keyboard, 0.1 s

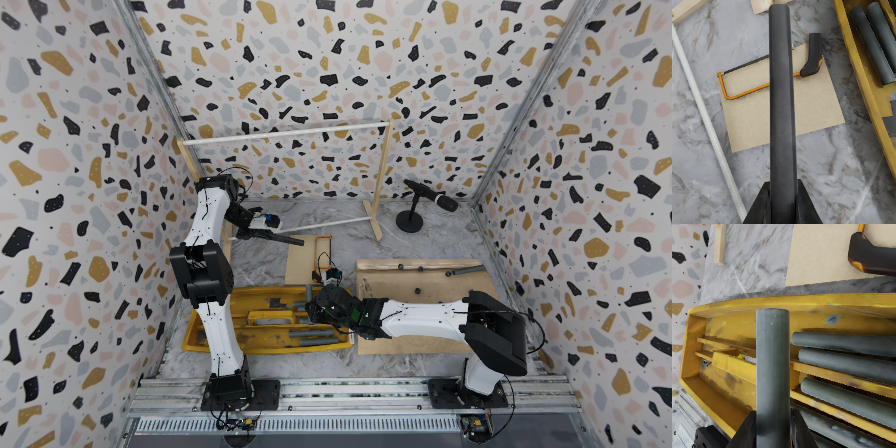R -60 777 329, -63 66 41, 76 63 16, 19. L -203 707 536, 57 82 5, -23 21 -95, 14. Camera 894, 1 77 64, 100 -1 0

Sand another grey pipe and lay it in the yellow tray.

R> a5 f2 s3 q4 l2 x19 L> a4 r1 s1 x14
